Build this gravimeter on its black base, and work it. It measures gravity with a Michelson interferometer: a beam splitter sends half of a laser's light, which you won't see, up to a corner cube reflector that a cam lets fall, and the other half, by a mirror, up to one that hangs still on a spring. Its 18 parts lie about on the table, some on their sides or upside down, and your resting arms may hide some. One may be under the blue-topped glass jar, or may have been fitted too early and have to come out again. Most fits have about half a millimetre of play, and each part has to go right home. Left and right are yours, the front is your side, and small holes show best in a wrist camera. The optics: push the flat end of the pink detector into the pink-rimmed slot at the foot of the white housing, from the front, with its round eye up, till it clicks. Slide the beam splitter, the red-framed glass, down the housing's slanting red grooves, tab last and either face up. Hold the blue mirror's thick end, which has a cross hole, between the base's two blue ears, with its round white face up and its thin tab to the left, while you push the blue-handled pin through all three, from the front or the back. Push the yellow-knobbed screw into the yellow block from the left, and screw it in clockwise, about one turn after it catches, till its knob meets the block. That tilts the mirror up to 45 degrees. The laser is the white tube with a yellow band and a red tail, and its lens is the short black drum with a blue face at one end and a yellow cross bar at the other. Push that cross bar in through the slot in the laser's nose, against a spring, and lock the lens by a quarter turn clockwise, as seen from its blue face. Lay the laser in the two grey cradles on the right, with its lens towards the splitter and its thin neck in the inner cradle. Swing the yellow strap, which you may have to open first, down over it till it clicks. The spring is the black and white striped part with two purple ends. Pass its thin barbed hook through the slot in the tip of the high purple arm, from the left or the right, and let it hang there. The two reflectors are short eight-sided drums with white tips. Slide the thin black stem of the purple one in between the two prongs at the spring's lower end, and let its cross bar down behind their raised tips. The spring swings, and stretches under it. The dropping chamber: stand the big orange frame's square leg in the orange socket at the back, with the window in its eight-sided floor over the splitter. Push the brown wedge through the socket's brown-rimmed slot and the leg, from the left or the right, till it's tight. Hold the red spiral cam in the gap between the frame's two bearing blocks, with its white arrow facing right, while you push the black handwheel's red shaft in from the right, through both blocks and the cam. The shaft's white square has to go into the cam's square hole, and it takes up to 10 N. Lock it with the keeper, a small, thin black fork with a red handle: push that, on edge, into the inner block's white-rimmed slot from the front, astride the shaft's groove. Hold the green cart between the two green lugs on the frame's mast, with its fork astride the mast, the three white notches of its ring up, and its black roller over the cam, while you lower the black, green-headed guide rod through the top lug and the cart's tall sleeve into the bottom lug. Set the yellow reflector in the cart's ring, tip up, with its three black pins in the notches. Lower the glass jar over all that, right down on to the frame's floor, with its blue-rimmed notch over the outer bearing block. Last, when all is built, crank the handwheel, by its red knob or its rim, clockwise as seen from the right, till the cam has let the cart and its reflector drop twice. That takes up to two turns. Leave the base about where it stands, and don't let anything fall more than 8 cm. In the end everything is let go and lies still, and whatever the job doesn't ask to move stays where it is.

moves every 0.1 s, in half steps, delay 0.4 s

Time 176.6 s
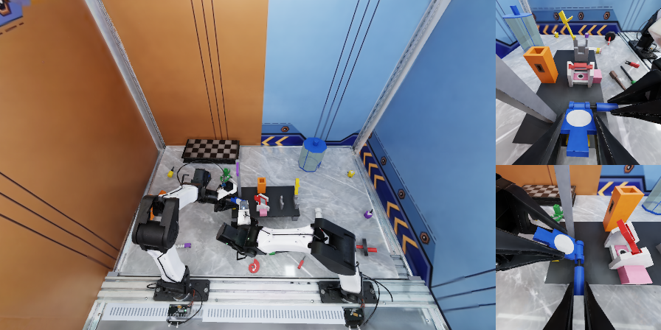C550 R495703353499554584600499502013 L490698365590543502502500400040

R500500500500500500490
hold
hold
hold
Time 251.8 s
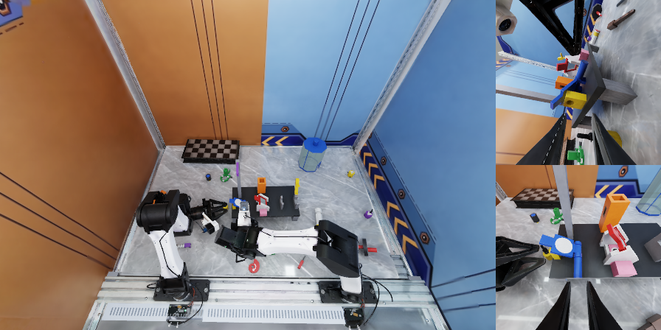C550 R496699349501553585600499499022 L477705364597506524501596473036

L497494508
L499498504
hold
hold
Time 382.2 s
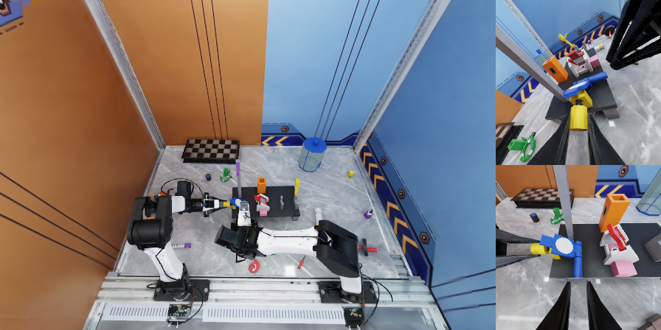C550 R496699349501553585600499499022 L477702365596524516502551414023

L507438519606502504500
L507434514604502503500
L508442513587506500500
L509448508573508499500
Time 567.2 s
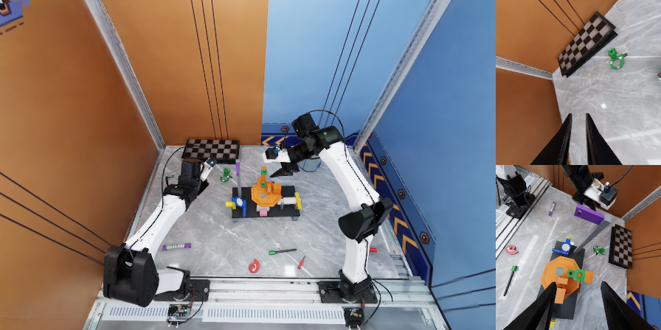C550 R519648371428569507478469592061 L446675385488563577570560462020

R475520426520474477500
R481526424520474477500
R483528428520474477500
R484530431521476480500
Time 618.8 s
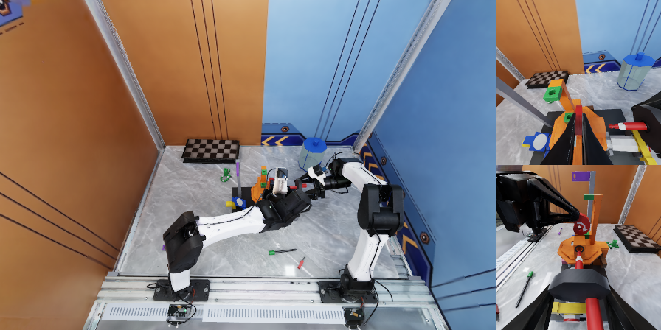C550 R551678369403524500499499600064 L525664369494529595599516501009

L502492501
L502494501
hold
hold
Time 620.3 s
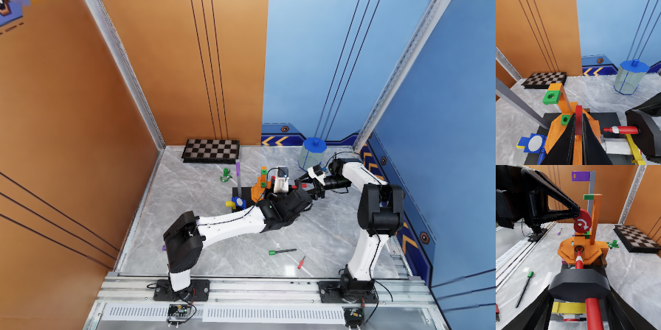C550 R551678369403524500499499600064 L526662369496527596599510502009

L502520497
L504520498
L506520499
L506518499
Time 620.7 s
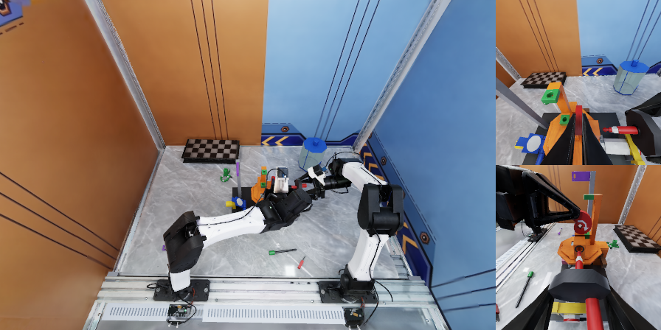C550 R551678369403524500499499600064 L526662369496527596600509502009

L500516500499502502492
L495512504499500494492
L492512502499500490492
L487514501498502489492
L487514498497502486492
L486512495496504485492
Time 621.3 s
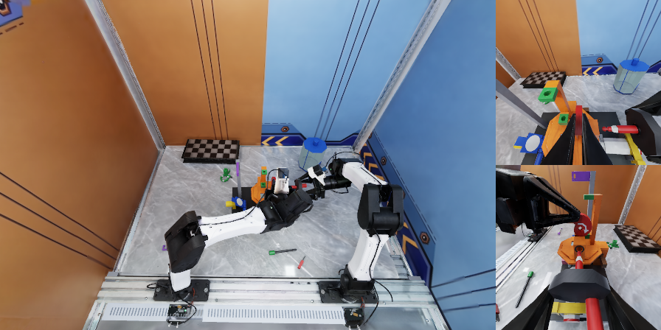C550 R551678369403524500499499600064 L527663369496527596600509502009

L488512497495504489492
L489512498494506494492
L491512499494506498492
L491512499494506501492
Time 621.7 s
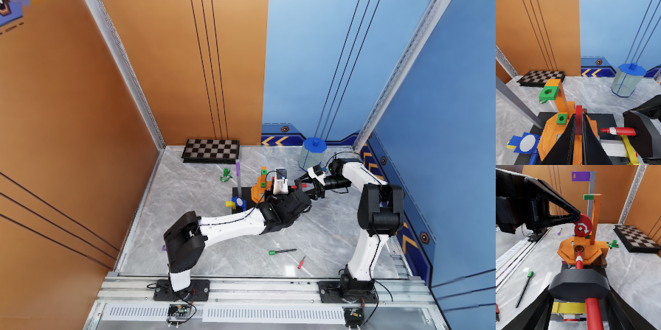C550 R551678369403524500499499600064 L527663369497526597600503503009

L493512500494506501492
L493512500494506501492
L493512500493504503492
L494512501495502504492
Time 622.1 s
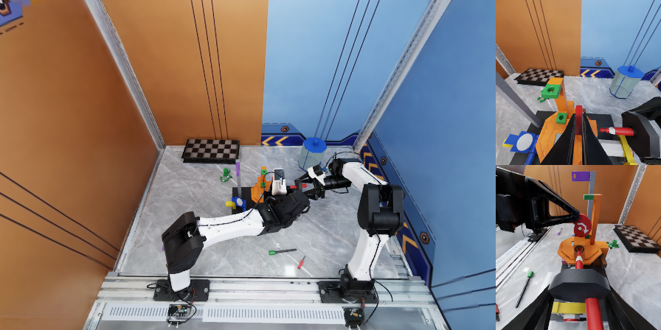C550 R551678369403524500499499600064 L526663369498525597600499503009

L496512499497502505492
L496512499497500505492
L496512499498500506492
L497512501498500506492
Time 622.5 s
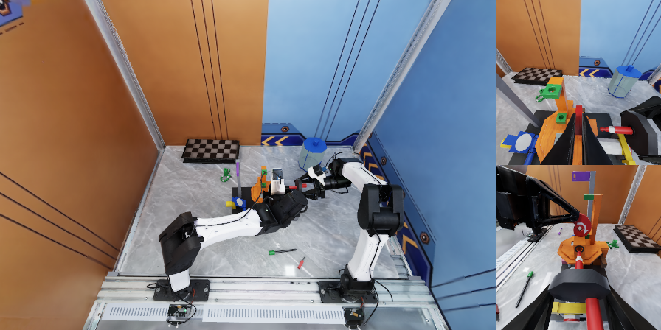C550 R551678369403524500499499600064 L526663369500526596600497501009

L497512501498500506492
L497512501498500506492
L497510501498500506492
L497510501498500506492
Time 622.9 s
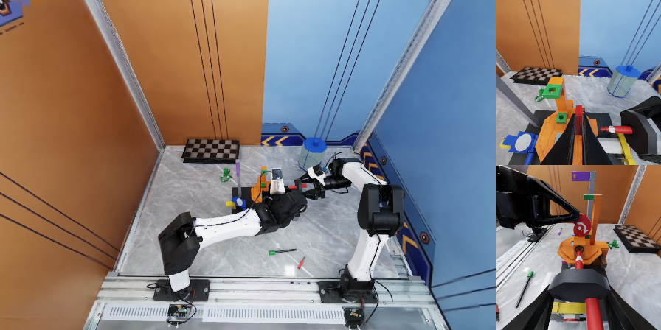C550 R551678369403524500499499600064 L526663369501527596600496500009

L497504501
L497498501499500502492
L500492500500500500492
L500486500501500498492
L501486498500500514492
L502486497498500532492
L502486497499500531492
L507486497502498518492
L507486497506498506492
L508486498504498501492
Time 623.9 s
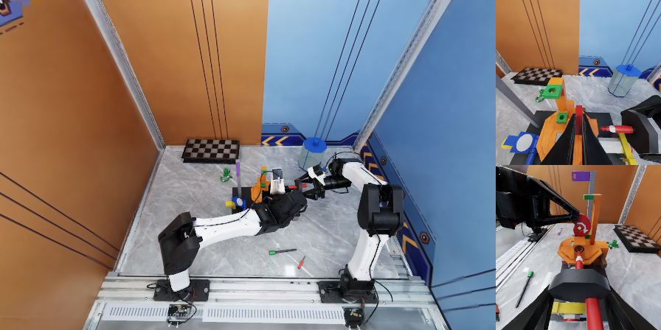C550 R551678369403524500499499600064 L525664369500528596600501500009

L510486499506498499492
L510486499506496499492
L508486498507496497492
L507486500505498496492
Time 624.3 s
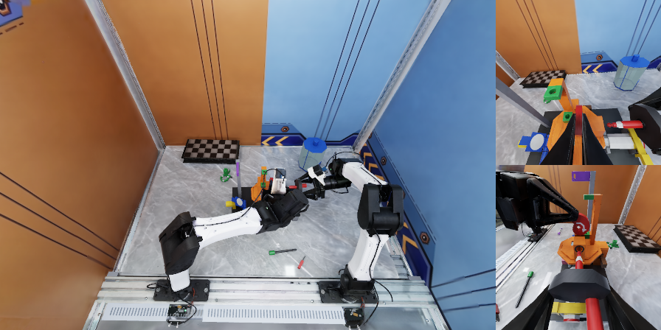C550 R551678369403524500499499600064 L524664369498530595599512498009

L504486501504498493492
L504486501503500492492
L504486501503500492492
L506486499502500494492
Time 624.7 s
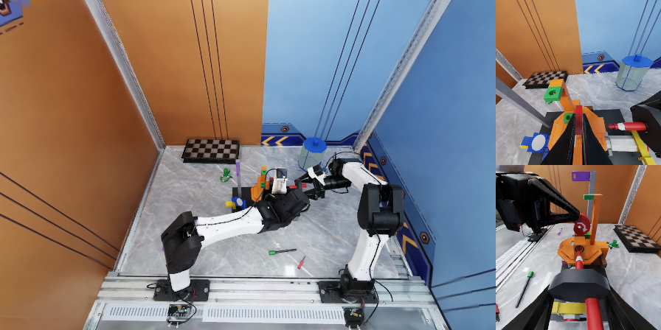C550 R551678369403524500499499600064 L524664369496529596599514500009

L506486499502500494492
L504490501502500494492
hold
hold
hold
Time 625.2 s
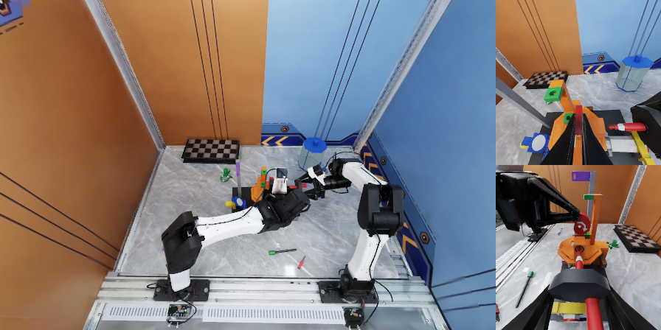C550 R551678369403524500499499600064 L525663369496528596599513500009

L502502501
L503506499502500497492
L503510499
L501516498
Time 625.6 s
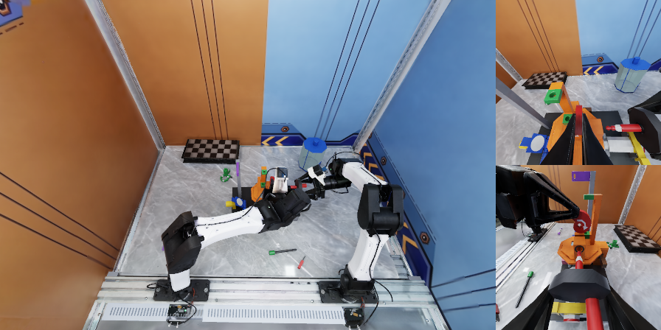C550 R551678369403524500499499600064 L525662369496528596599512500009

L498520499
L498520499
L501518498
L504516498
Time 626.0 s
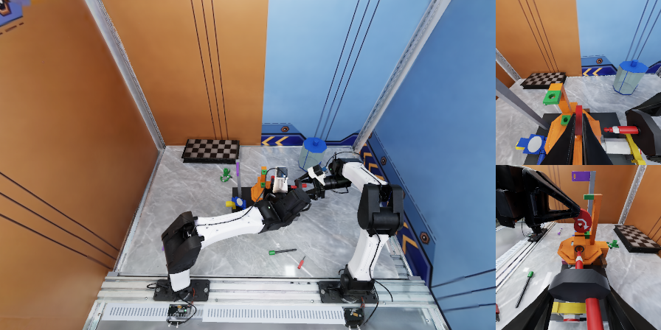C550 R551678369403524500499499600064 L526662369497527596600509501009

L506516499
L506514499
L506510499
L506508499
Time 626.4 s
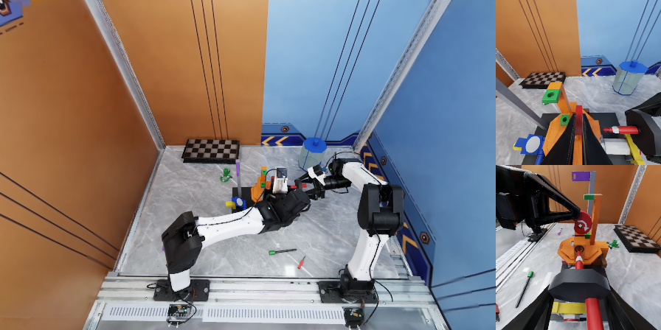C550 R551678369403524500499499600064 L526662369497527596600508501009

L502510501498500499492
L498510503497500493492
L495510504497500491492
L493510503498502489492
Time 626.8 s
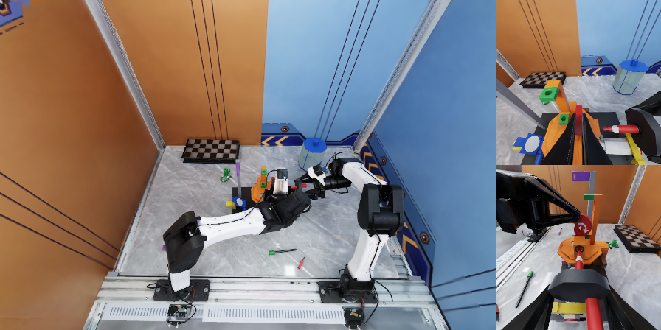C550 R551678369403524500499499600064 L526663369496526596600509501009

L493512500497502486492
L489512498497504483492
L489512498495504489492
L491510499494506494492
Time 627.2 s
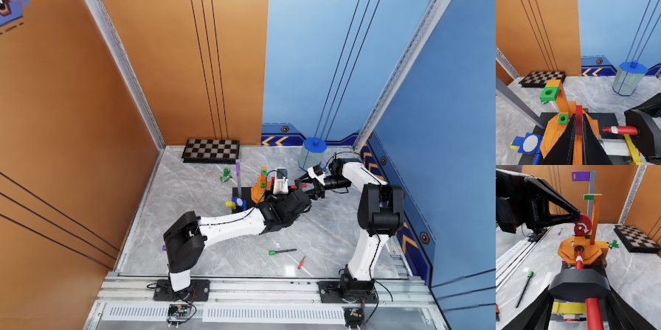C550 R551678369403524500499499600064 L526663369496526596600506502009

L493510500493506500492
L493510500493506500492
L493510500494506501492
L494510498493506503492
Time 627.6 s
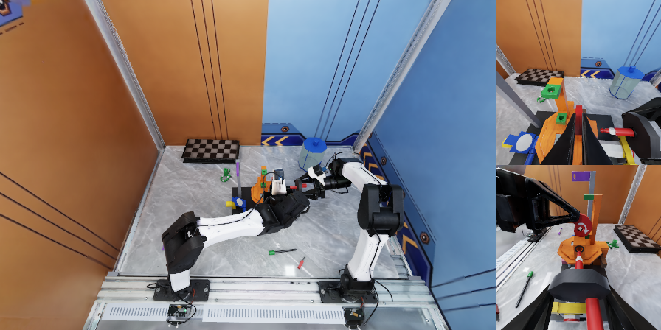C550 R551678369403524500499499600064 L526663369497525597600498503009

L494510498493506503492
L496510499495504504492
L496510499497502505492
L497510498498500506492
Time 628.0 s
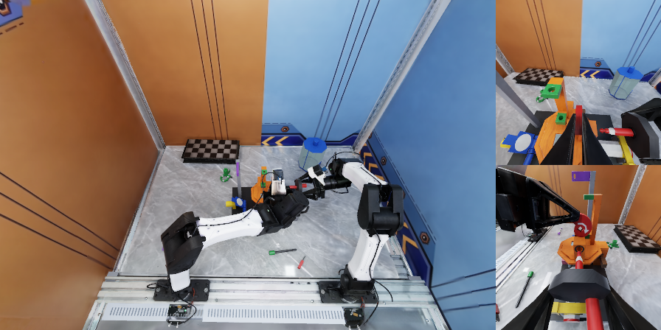C550 R551678369403524500499499600064 L526663369499525597600497502009

L498510499498500506492
L498510499498500506492
L498510499
L498510499
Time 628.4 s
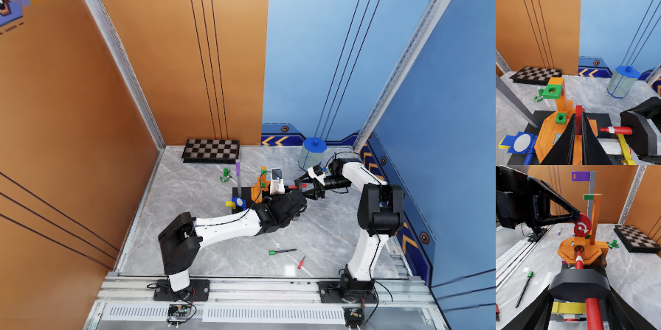C550 R551678369403524500499499600064 L526663369501527596600496500009

L497510501
L498508499
L498508499
L498502499
L500498500500500500492
L500492500
L500488500501500498492
L501488498500500514492
L503488495498500532492
L503488495499500531492
L507490497502500518492
L504488501503498507492
L506488502
L506488502504496501492
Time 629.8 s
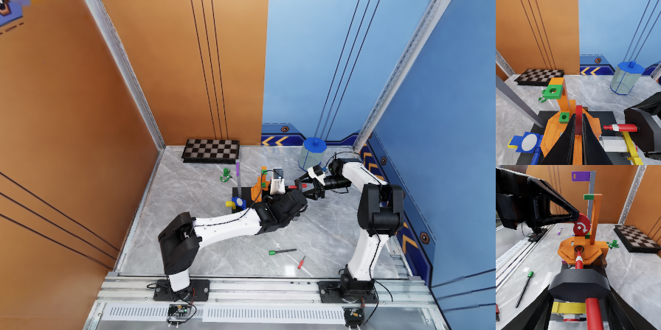C550 R551678369403524500499499600064 L525664369499529596600505499009

L507488500506496499492
L506488502505496496492
L506488502505498496492
L505488503504498493492
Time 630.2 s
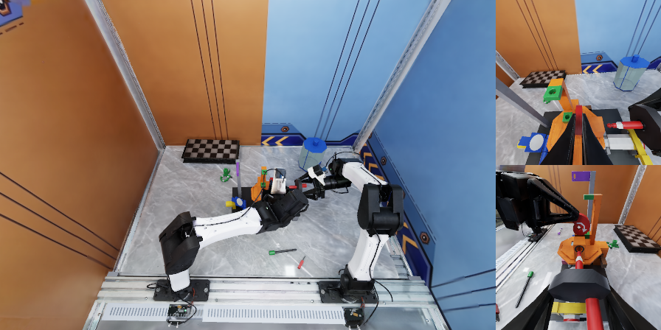C550 R551678369403524500499499600064 L524664369498530595599511499009

L506488502503500492492
L506488502503500492492
L504488501503500492492
L504488501503500492492
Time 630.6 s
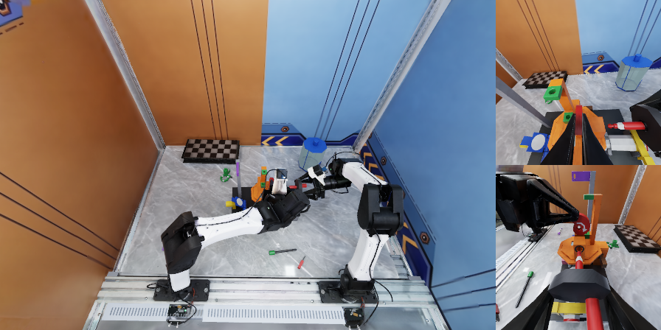C550 R551678369403524500499499600064 L525664369496529596599513500009

L504488501502500494492
L504490501502500494492
L502492501
L502496501
hold
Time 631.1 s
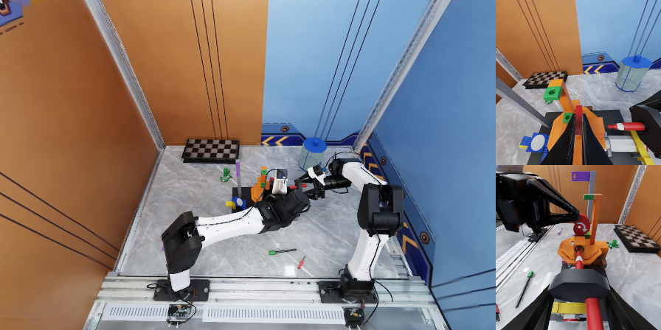C550 R551678369403524500499499600064 L525664369496528596599513500009

hold
hold
L501500498
L501502498
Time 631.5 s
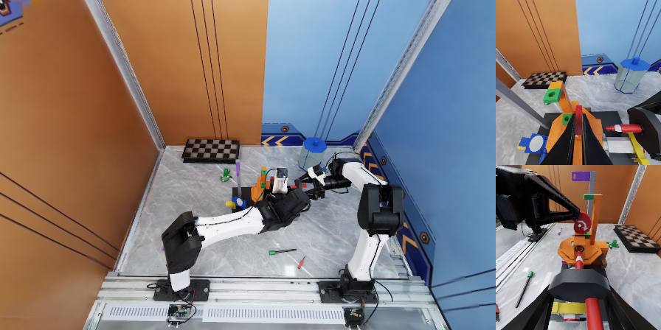C550 R551678369403524500499499600064 L525663369496528596599511500009

L501506498
L501510498
L501512498
L501514498
L504516498
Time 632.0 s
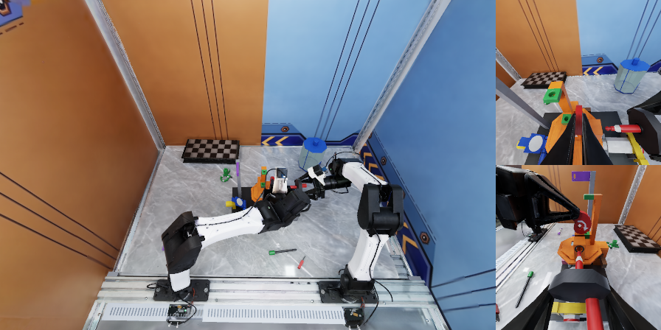C550 R551678369403524500499499600064 L525663369496528596599511501009

L504518498
L507518497
L507514497
L507510497
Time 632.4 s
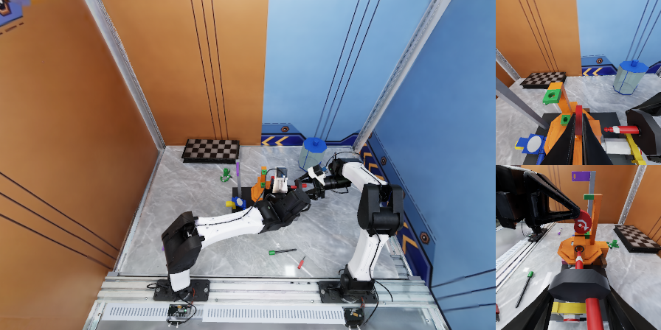C550 R551678369403524500499499600064 L526662369497527596600509501009

L506508499
L502508501498500499492
L496510502499500494492
L492510502499500490492
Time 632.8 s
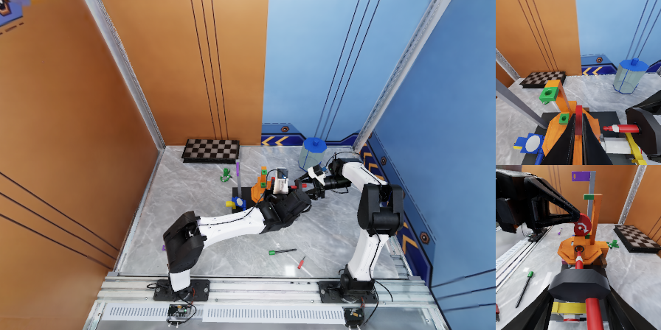C550 R551678369403524500499499600064 L526663369497527596600510501009

L489510502499500487492
L487512498497500486492
L485512497497502486492
L486512495497504491492
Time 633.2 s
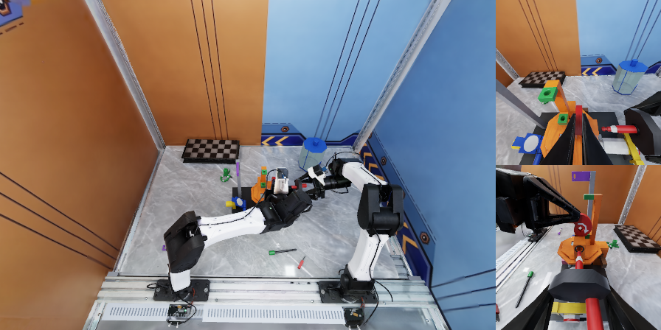C550 R551678369403524500499499600064 L527663369497527596600507501009

L488510497495504497492
L489510498494504501492
L489510498494504501492
L489510498493504503492
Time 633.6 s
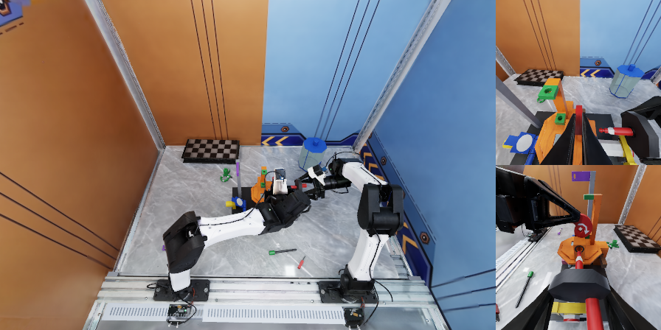C550 R551678369403524500499499600064 L527663369498526597600499502009

L489510498493504503492
L491510499495502504492
L493510500
L493510500498500506492
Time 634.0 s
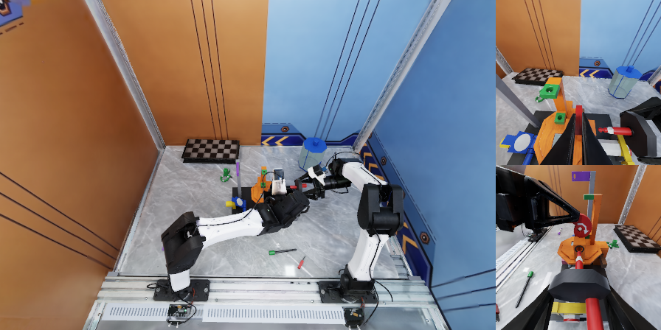C550 R551678369403524500499499600064 L527663369499526597600497502009

L494510501498498506492
L494510501498498506492
L496510502
L496510502
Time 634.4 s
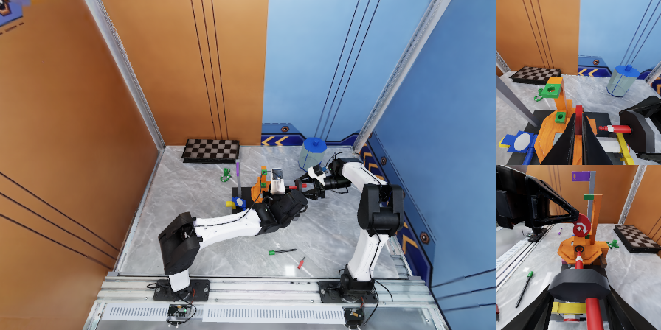C550 R551678369403524500499499600064 L526663369501527596600496500009

L497508501
L497508501
L497508501
L499508502
L499508502
L499506502
L501508503
L502506501
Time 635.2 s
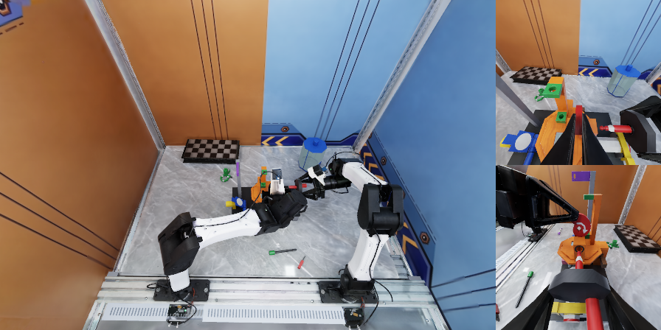C550 R551678369403524500499499600064 L526663369501527596600496500009

L502506501
L502506501
L504502498
L506496494501502498492
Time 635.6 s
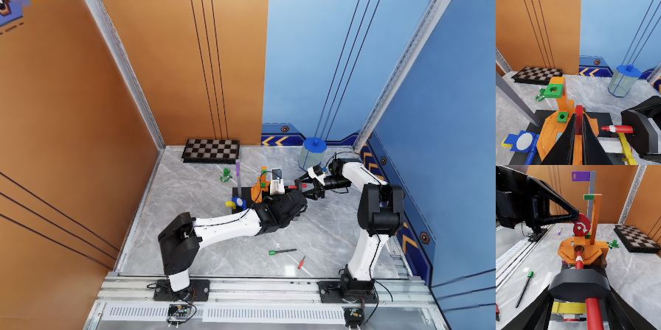C550 R551678369403524500499499600064 L525663369500527596600497501009

L506492494
L506486494
L506486494499502512492
L508488496498502528492
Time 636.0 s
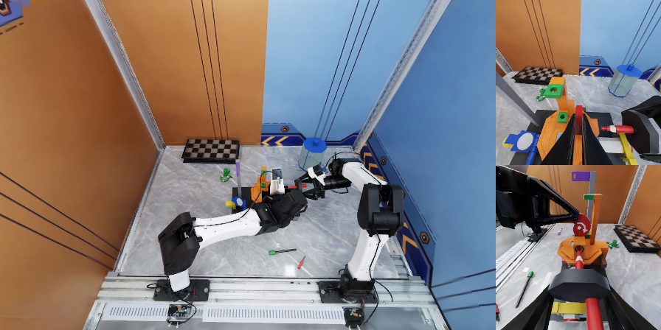C550 R551678369403524500499499600064 L525663369500527596600497501009

L509486497499502523492
L505484496502502516492
L502470494505500503492
L502470494507502500492
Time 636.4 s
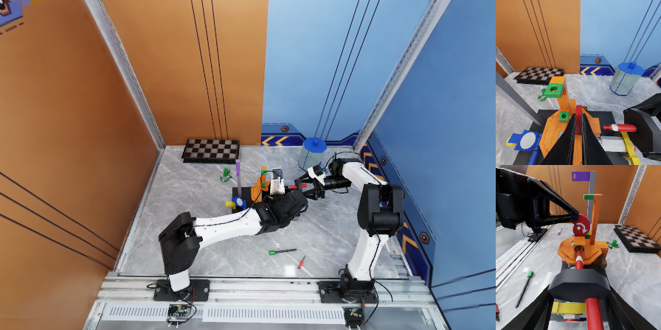C550 R551678369403524500499499600064 L525664369499529596600502501009

L502470494507502500492
L502470494507502500492
L502472494
L501472496
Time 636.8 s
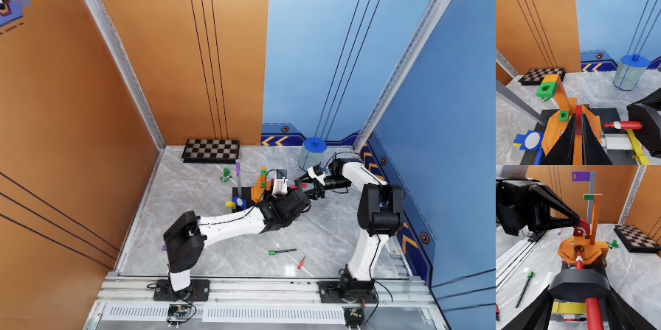C550 R551678369403524500499499600064 L526666369497531595600509500009

L498472496
L497472498
L497474498505498496492
L497474498505498496492
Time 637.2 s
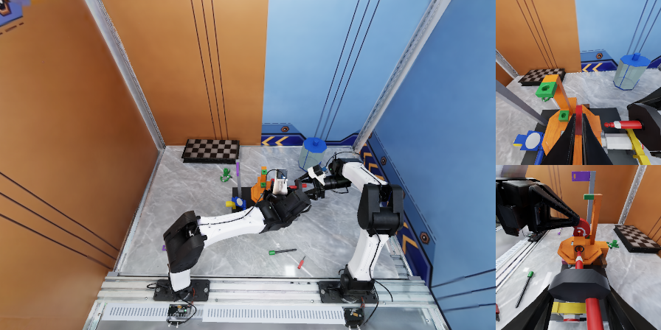C550 R551678369403524500499499600064 L526666369497531595599511500009

L497474498505498496492
L497474498505498496492
L498472499506498494492
L499468497508498496492
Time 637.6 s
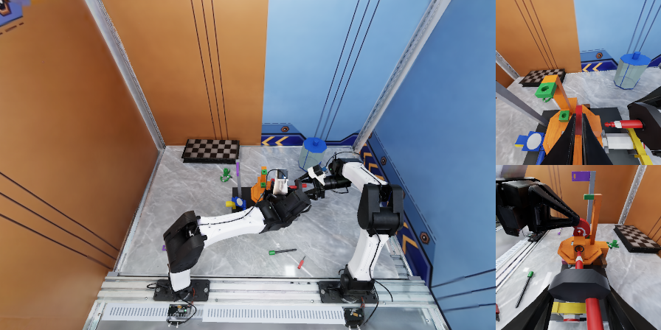C550 R551678369403524500499499600064 L526666369497531595599512499009

L498470499508498496492
L498470499508498496492
L498470499506498494492
L498470499506498494492
L498470499506498494492
L498470499507498493492
L498470499507498493492
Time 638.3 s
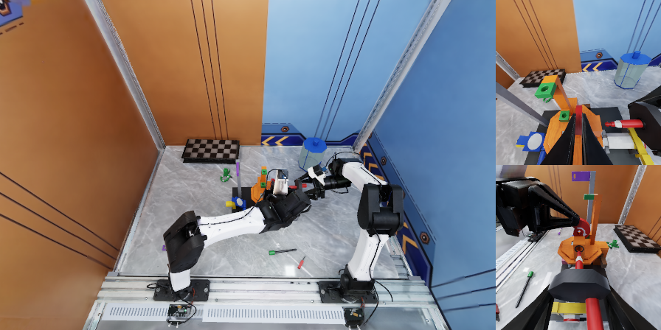C550 R551678369403524500499499600064 L526666369497531595599513499009

L498470499507498493492
L498470499507496493492
L498468499507496493492
L498468499507496493492
L498470499507496493492
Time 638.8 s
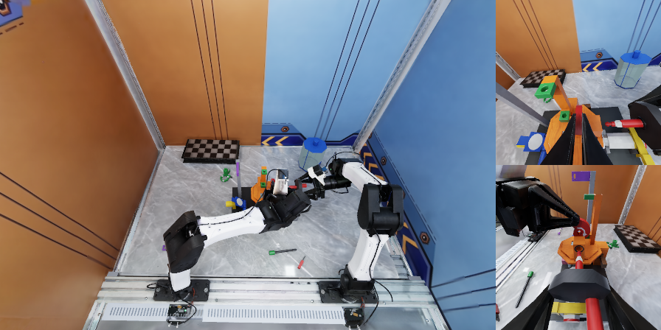C550 R551678369403524500499499600064 L526666369497531595599514498009

L498470499507496493492
L498470499507496493492
L498470499506496492492
L498470499506496492492
L498470499506496492492
L498470499506496492492
